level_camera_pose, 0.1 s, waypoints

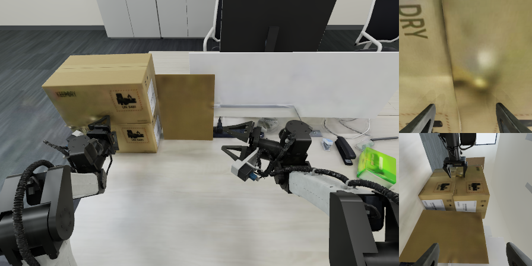R 72 450 422, -94 0 34, 0 -100 2, 75. L -326 515 552, 2 0 100, 2 -100 0, 74. Camera 693, -1 71 71, 100 1 0
R518613355406500534500400502075 L418629388502500600502400500074

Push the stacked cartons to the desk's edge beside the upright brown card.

R518612355406500534500400501075 L417632390501506600500400506075
